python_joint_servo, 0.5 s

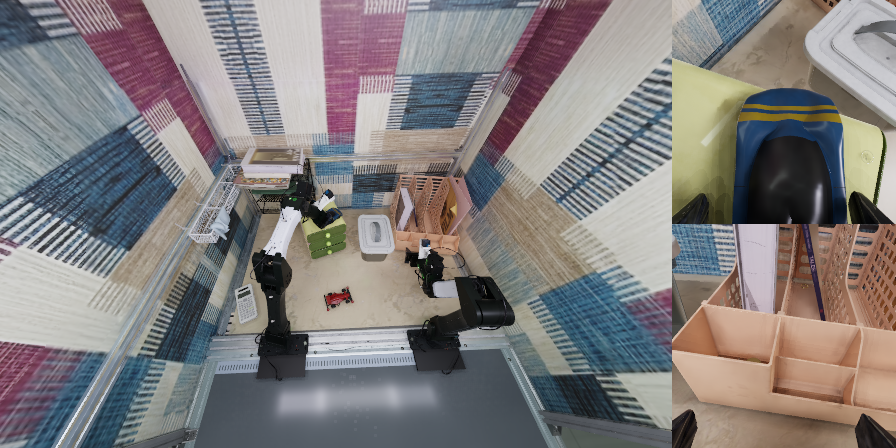R joints -2 86 15 53 3 -2, 370 -325 98, 95 -7 -32, -6 -100 4, 91. L joints -14 118 124 -61 24 31, 482 117 249, 39 -52 -76, -79 -61 2, 82. Camera -118 75 925, 63 0 -78, -3 -100 -2
right.servo_j([-0.031, 1.494, 0.268, 0.924, 0.046, -0.028])
right.gripper.move(0.091)
left.servo_j([-0.242, 2.060, 2.170, -1.072, 0.417, 0.536])
left.gripper.move(0.082)

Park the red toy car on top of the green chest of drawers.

left.servo_j([-0.238, 2.072, 2.233, -1.120, 0.426, 0.534])
